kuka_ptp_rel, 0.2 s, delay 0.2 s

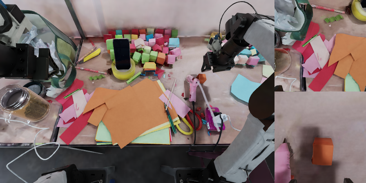R joints -12 121 106 -67 -2 -11, 430 -315 98, 13 2 -99, -1 -100 -2, 52. L joints 12 77 98 -85 6 12, 274 273 303, 44 0 -90, -1 -100 -1, 92. Camera 67 18 571, 47 -1 -88, 0 -100 1

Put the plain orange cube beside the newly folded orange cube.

R: PTP_REL {A1 2.46, A2 2.64, A3 2.88, A4 2.06, A5 -4.59, A6 -10.63}
R: GRIP(52.2)
